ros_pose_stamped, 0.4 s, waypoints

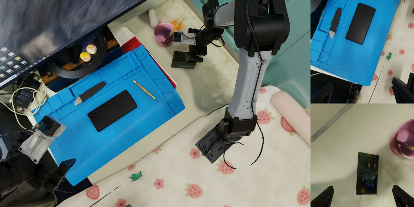R 349 -411 72, 28 29 -92, 74 -67 2, 94. L 266 166 351, 11 -41 -91, -97 -26 0, 94. Camera 97 -11 868, 20 -17 -97, -65 -76 0
right_pose: {position: {x: 0.3487, y: -0.4105, z: 0.0723}, orientation: {x: -0.893, y: -0.399, z: -0.192, w: 0.076}}
right_gripper: {position: 0.0940}
left_pose: {position: {x: 0.2660, y: 0.1655, z: 0.3513}, orientation: {x: 0.775, y: -0.593, z: 0.173, w: 0.133}}
left_gripper: {position: 0.0937}

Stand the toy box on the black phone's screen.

right_pose: {position: {x: 0.3602, y: -0.4214, z: 0.0304}, orientation: {x: -0.904, y: -0.370, z: -0.193, w: 0.089}}
right_gripper: {position: 0.0946}
left_pose: {position: {x: 0.2661, y: 0.1655, z: 0.3513}, orientation: {x: 0.775, y: -0.593, z: 0.173, w: 0.132}}
left_gripper: {position: 0.0946}
